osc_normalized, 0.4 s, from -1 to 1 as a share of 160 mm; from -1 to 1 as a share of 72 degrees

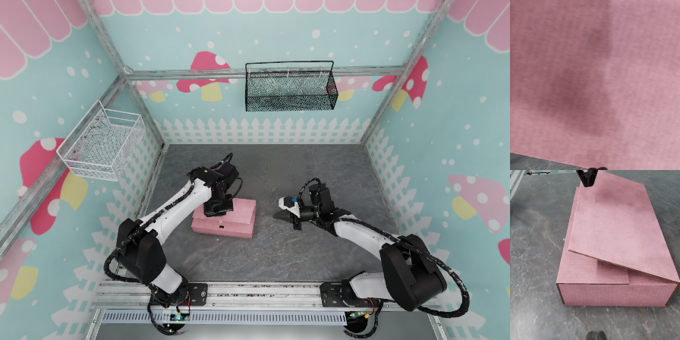R 246 -49 132, 7 92 -38, 100 -8 -1, 0. L 252 161 137, 3 1 -100, 17 -99 -1, 0. Camera -89 23 881, 59 1 -80, 1 -100 -1

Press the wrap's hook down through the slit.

[0.000, 0.000, 0.000, 0.000, 0.000, 0.000, 1.00, 0.000, 0.001, 0.000, 0.000, 0.000, 0.000, 1.00]
